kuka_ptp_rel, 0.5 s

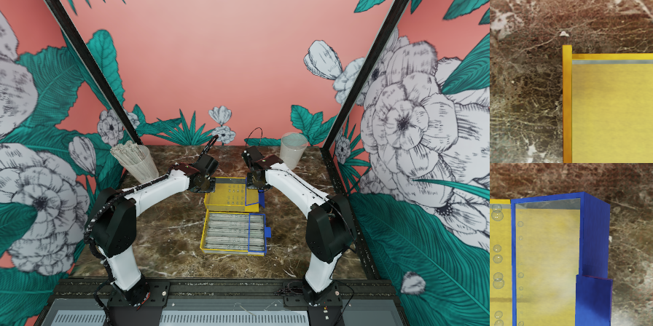R joints 30 106 89 -55 11 30, 376 -124 131, 35 -1 -94, -3 -100 0, 0. L joints -31 110 82 -41 -12 -28, 394 107 84, 41 0 -91, -2 -100 -1, 4. Camera -52 -61 799, 64 -1 -77, 0 -100 1

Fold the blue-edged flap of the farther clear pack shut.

R: PTP_REL {A1 -0.89, A2 1.07, A3 -8.31, A4 9.53, A5 0.07, A6 -1.24}
L: PTP_REL {A1 0.00, A2 0.00, A3 0.01, A4 0.00, A5 0.02, A6 0.08}
L: GRIP(0.0)
